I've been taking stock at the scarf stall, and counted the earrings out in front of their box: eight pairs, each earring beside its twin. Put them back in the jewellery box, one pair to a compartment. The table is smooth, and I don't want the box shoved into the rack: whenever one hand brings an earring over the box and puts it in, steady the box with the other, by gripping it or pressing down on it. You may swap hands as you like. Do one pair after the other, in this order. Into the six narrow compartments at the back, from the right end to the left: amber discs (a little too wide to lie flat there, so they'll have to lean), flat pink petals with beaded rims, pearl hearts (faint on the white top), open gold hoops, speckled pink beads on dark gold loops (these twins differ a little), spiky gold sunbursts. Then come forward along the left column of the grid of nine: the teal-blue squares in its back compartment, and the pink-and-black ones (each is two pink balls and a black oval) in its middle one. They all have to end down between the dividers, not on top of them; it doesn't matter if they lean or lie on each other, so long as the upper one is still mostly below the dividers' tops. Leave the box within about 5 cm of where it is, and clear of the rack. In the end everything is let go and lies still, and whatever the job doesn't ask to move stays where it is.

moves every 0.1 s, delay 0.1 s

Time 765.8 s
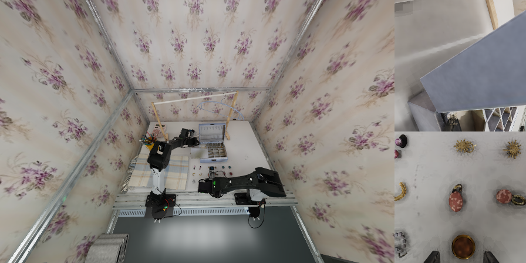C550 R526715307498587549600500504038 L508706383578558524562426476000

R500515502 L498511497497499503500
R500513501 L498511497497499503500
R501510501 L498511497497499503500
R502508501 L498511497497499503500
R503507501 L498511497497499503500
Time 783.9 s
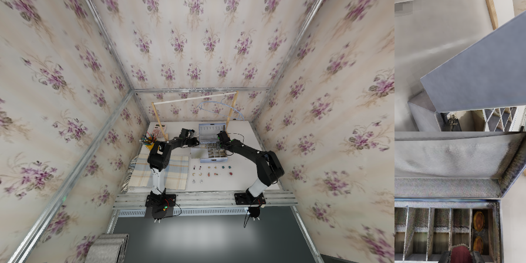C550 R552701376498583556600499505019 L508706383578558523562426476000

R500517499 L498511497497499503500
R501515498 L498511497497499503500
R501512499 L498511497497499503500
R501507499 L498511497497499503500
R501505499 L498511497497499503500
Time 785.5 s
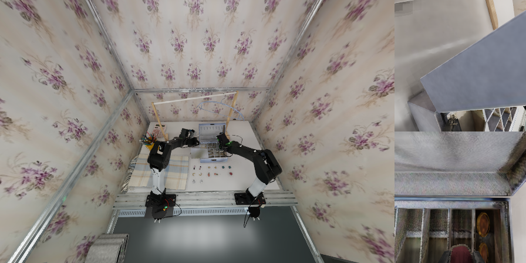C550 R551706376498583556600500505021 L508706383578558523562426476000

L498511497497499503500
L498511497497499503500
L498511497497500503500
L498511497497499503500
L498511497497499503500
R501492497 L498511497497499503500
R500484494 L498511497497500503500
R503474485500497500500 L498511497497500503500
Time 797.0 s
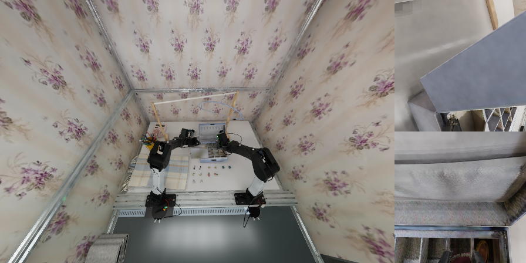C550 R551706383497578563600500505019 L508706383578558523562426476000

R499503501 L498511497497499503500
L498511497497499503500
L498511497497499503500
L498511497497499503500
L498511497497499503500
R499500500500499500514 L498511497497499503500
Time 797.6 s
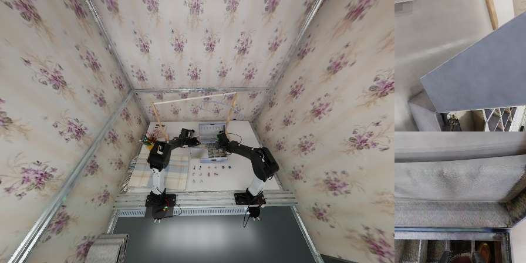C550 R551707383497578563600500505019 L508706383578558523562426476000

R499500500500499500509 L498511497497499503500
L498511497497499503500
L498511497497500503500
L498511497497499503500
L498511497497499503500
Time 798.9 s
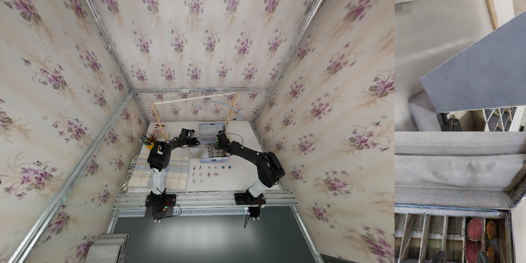C550 R546698375492577563599501511028 L508706383578558523562426476000

R470500418494488496500 L498511497497500503500
R470499418495489496500 L498511497497499503500
R470497420496490497500 L498511497497499503500
R472502422497491497500 L498511497497499503500
R475509423497491497500 L498511497497500503500
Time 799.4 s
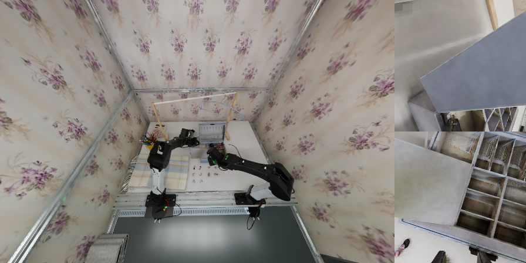C550 R527698342479581554593500536028 L508706383578558523562426476000

R480521430497492497500 L498511497497499503500
R483527438497492497500 L498511497497499503500
R486528451497492497500 L498511497497499503500
R485527459498491498500 L498511497497499503500
R486520469498490500500 L498511497497499503500
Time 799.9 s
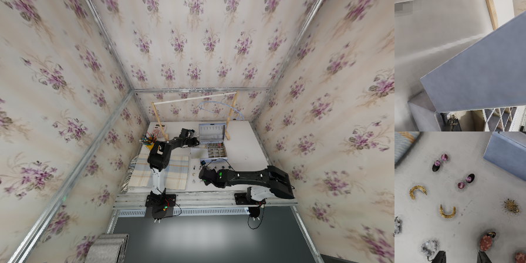C550 R516707314473586544584498555028 L508706383578558523562426476000

R486515473498489501500 L498511497497499503500
R490508482497487501500 L498511497497499503500
R493505487497484500500 L498511497497499503500
R497502492498488499500 L498511497497499503500
R498499494499492499500 L498511497497499503500
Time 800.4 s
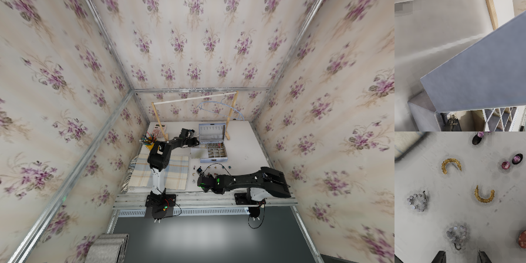C550 R512713306467587536574500567028 L508706383578558523562426476000

R499497497499496500500 L498511497497499503500
R500497499 L498511497497499503500
R500497499 L498511497497499503500
R501497500 L498511497497499503500
R501497500 L498511497497499503500
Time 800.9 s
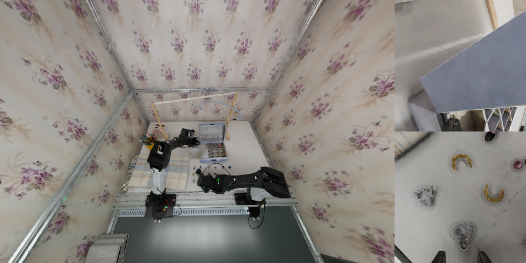C550 R512714305466588533571500571028 L508706383578558523562426476000

R501497500 L498511497497499503500
R501497500 L498511497497499503500
R501497500 L498511497497499503500
R501498500 L498511497497499503500
L498511497497499503500
L498511497497499503500
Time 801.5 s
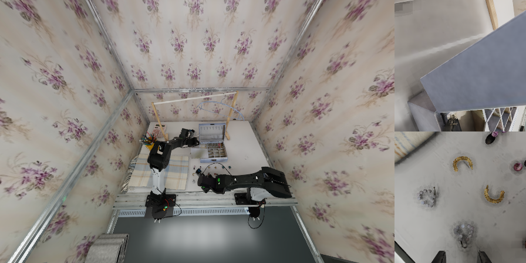C550 R511713305465588534570501571028 L508706383578558523562426476000

L498511497497499503500
L498511497497499503500
L498511497497499503500
L498511497497500503500
L498511497497499503500
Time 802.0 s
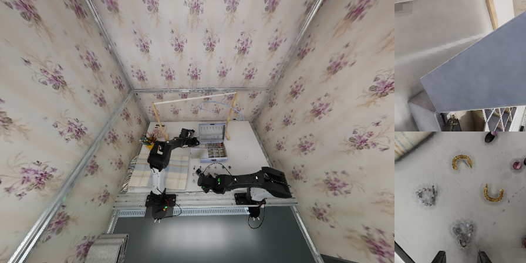C550 R512713305466588533570500571028 L508706383578558523562426476000

R493504507501500500509 L498511497497499503500
R486507515501500500509 L498511497497499503500
R485512514501500500505 L498511497497499503500
R485513508 L498511497497499503500
R487512502 L498511497497499503500
R489512500500498503500 L498511497497500503500
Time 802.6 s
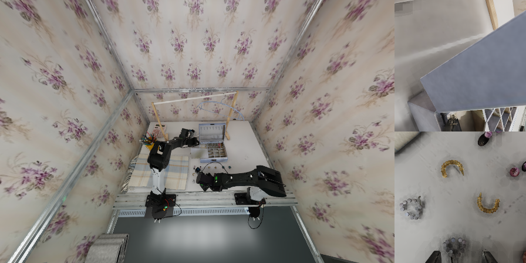C550 R511716308468588534571499570036 L508706383578558523562426476000

R492513500 L498511497497499503500
R496515499 L498511497497499503500
R497512499 L498511497497499503500
R497509500 L498511497497499503500
R497507500 L498511497497499503500
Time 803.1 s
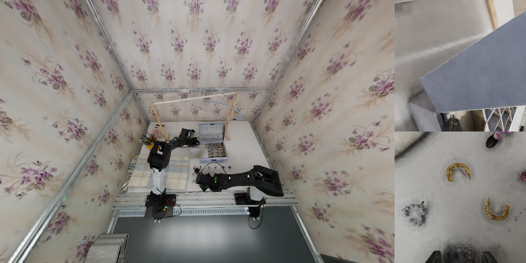C550 R509719308466588534571500571036 L508706383578558523562426476000

R498507500 L498511497497499503500
R498508500 L498511497497499503500
R499508500 L498511497497499503500
R499507500 L498511497497500503500
R500504500 L498511497497499503500
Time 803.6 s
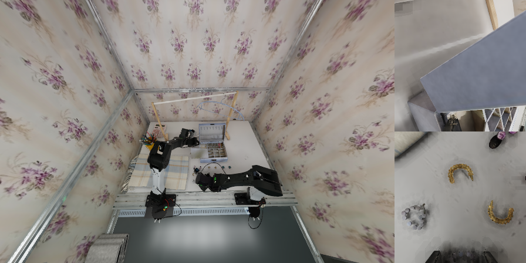C550 R508720308466588534570500571036 L508706383578558523562426476000

L498511497497499503500
L498511497497499503500
L498511497497499503500
L498511497497500503500
R501501499500500499478 L498511497497500503500
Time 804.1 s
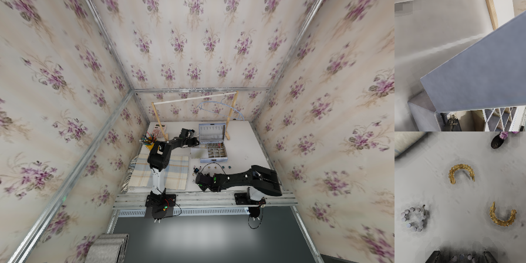C550 R508720309465587534570501571036 L508706383578558523562426476000

R501501499500500499478 L498511497497499503500
R502501499500500499488 L498511497497499503500
R502501499 L498511497497499503500
R502501500 L498511497497499503500
L498511497497499503500
R502491500500500499506 L498511497497500503500
R502480500 L498511497497499503500
R505465506500504499500 L498511497497499503500
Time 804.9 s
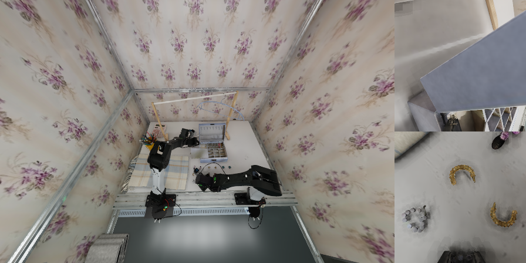C550 R508720309465587534570501571020 L508706383578558523562426476000

R507450512501508501500 L498511497497499503500
R512440531503513504500 L498511497497499503500
R522440546503516504500 L498511497497499503500
R535448560503518502500 L498511497497499503500
R540453565503516501500 L498511497497499503500
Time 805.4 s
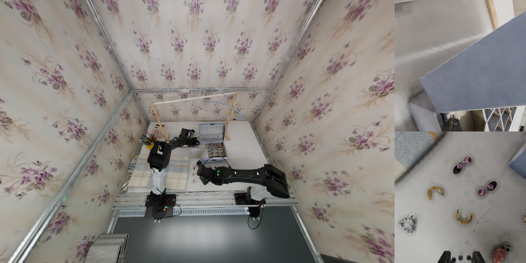C550 R513705318470588538579500562020 L508706383578558523562426476000

R541464566503514501500 L498511497497500503500
R539473566503511502500 L498511497497499503500
R537480567503510503500 L498511497497499503500
R534483568504509503500 L498511497497499503500
R529485568504509503500 L498511497497499503500
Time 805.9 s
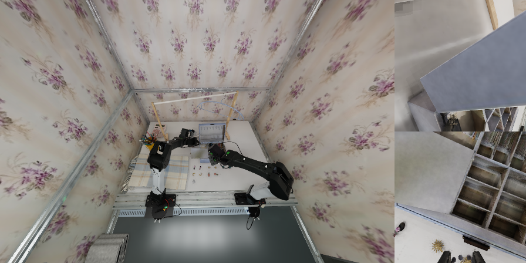C550 R534697347483587545592498539020 L508706383578558523562426476000

R525487567505509504500 L498511497497499503500
R517490561506509505500 L498511497497499503500
R511493556507510505500 L498511497497499503500
R501498545508510505500 L498511497497499503500
R495501538508512505500 L498511497497500503500
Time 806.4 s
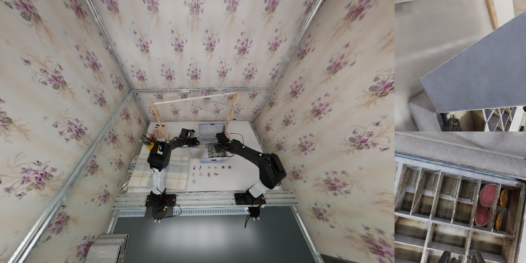C550 R547700368491588547597497523020 L508706383578558523562426476000

R494496528509514505500 L498511497497499503500
R495490524510517505500 L498511497497499503500
R495484520510514505500 L498511497497499503500
R494482518509510505500 L498511497497499503500
R493483514508506504500 L498511497497499503500
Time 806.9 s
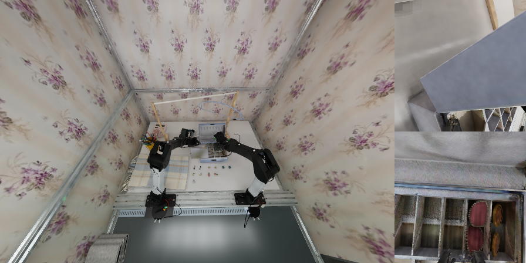C550 R548704374498587550600497509020 L508706383578558523562426476000

R493484512507504504500 L498511497497499503500
R493485511507503503500 L498511497497499503500
R493485511506502503500 L498511497497499503500
R493487510506501503500 L498511497497499503500
R496490508504501502500 L498511497497500503500
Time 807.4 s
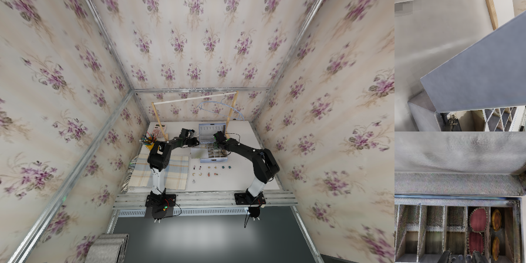C550 R547702376498585553600499506020 L508706383578558523562426476000

R498495503 L498511497497500503500
R499497501 L498511497497499503500
L498511497497499503500
L498511497497499503500
L498511497497499503500
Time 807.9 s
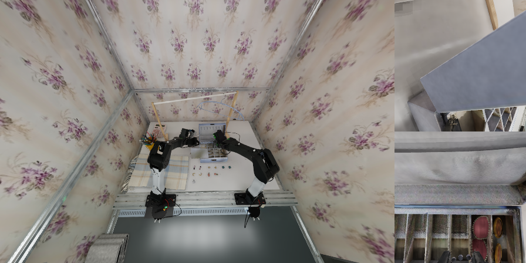C550 R546700378498583555600500505020 L508706383578558523562426476000

R499506499 L498511497497499503500
R498511499 L498511497497499503500
R498516499 L498511497497499503500
R500522498 L498511497497499503500
R502524496 L498511497497499503500
R503523495 L498511497497499503500
R503516496 L498511497497500503500
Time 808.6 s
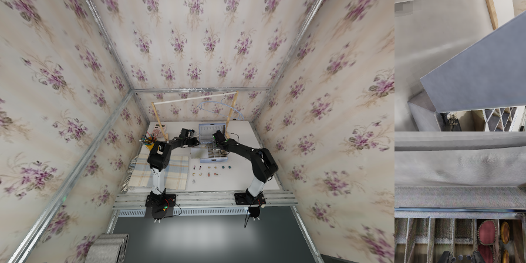C550 R545703379497582557600501505020 L508706383578558523562426476000

R503513496 L498511497497499503500
R503512495 L498511497497499503500
R503512495 L498511497497499503500
R504513494497500498500 L498511497497499503500
R504513494497500498500 L498511497497499503500
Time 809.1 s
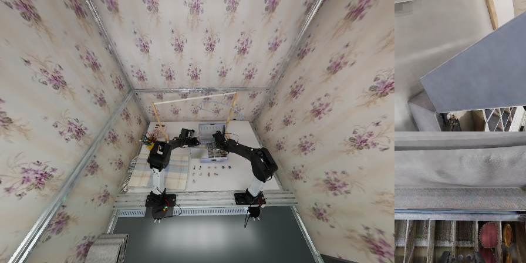C550 R544704379496582557600501505020 L508706383578558523562426476000

R504511495 L498511497497499503500
R502507497 L498511497497499503500
R501502499 L498511497497499503500
L498511497497499503500
L498511497497500503500
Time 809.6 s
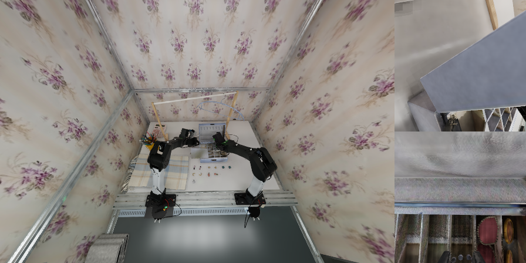C550 R545707378498583555600500505020 L508706383578558523562426476000

R500500499500500500514 L498511497497499503500
R500500499500500500509 L498511497497499503500
L498511497497499503500
L498511497497499503500
L498511497497500503500
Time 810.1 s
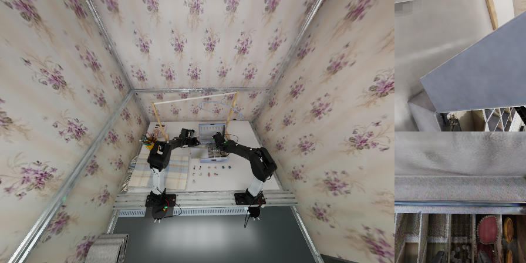C550 R545707377498583555600499505029 L508706383578558523562426476000

L498511497497499503500
L498511497497499503500
R500489497 L498511497497499503500
R500478494 L498511497497499503500
R493469481 L498511497497499503500
R486459471 L498511497497499503500
R471461456 L498511497497499503500
R463470445501501502500 L498511497497499503500
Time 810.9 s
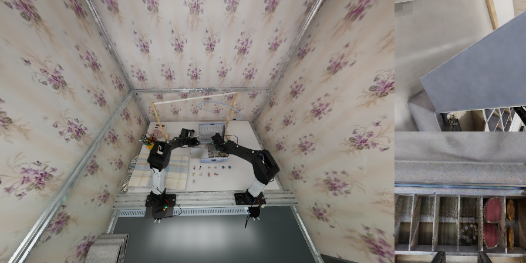C550 R542702371497584554600499507029 L508706383578558523562426476000

R460481434498503501500 L498511497497499503500
R461488429497505500500 L498511497497499503500
R462487429498507499500 L498511497497499503500
R462485431499508500500 L498511497497499503500
R464496434499509500500 L498511497497499503500
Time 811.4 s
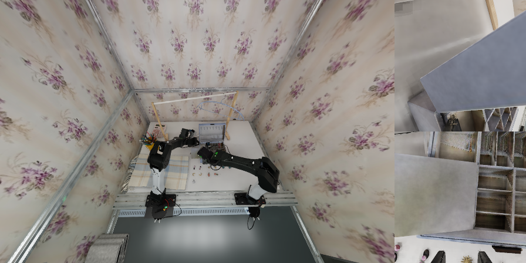C550 R519696342493585553599501513029 L508706383578558523562426476000

R467513435498509498500 L498511497497499503500
R474530441497509496500 L498511497497499503500
R476537448498509496500 L498511497497499503500
R480533459499508498500 L498511497497499503500
R480527465500508499500 L498511497497499503500
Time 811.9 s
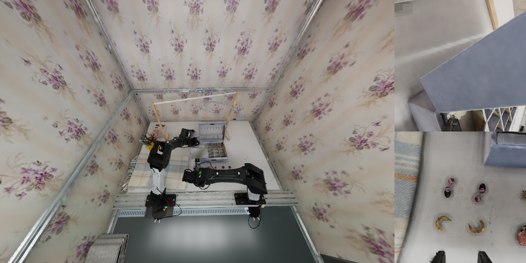C550 R502705315494586550599500511029 L508706383578558523562426476000

R485519474500506500500 L498511497497499503500
R487513480500505500500 L498511497497499503500
R495507490500504499500 L498511497497499503500
R498503495499504498500 L498511497497499503500
R501500499499503497500 L498511497497499503500
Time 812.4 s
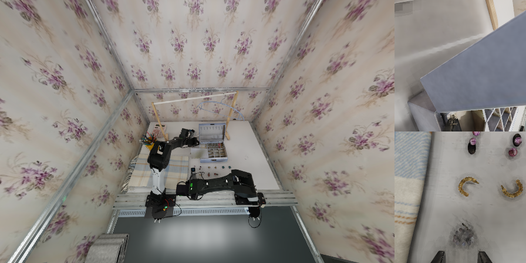C550 R495714304495587549600502507029 L508706383578558523562426476000

R503499500499502497500 L498511497497499503500
R506500500499501496500 L498511497497499503500
R507501500500501495500 L498511497497500503500
R507501500500501495500 L498511497497499503500
R507501500499500495500 L498511497497499503500
